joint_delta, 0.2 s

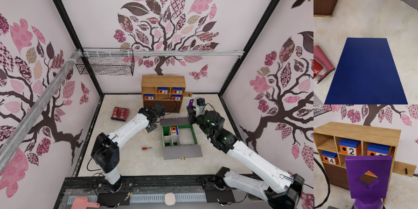R joints 37 59 53 -5 18 4, 320 -125 334, 93 32 -19, 33 -95 1, 20. L joints -39 98 85 -62 -23 20, 327 122 162, 43 16 -89, -73 -51 -45, 64. Camera -112 77 890, 64 -2 -77, -2 -100 1

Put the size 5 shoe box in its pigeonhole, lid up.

R500500500500500500495 L448445426720385357495
